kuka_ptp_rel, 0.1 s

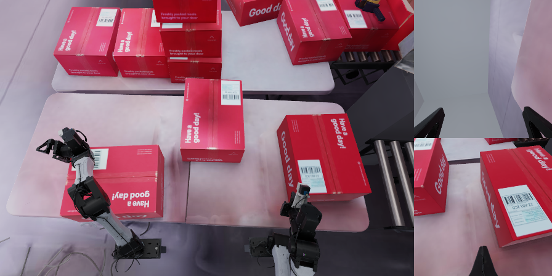R joints -11 29 55 -60 0 0, 182 -346 287, 82 -16 -55, -20 -98 -1, 0. L joints 31 123 88 14 -59 72, 401 716 204, -2 98 -18, 0 -18 -98, 94. Camera -17 0 1248, 42 -1 -91, -1 -100 1

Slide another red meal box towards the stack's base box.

L: PTP_REL {A1 -0.37, A2 -0.21, A3 -0.27, A4 0.08, A5 -0.05, A6 0.05}
L: GRIP(94.6)
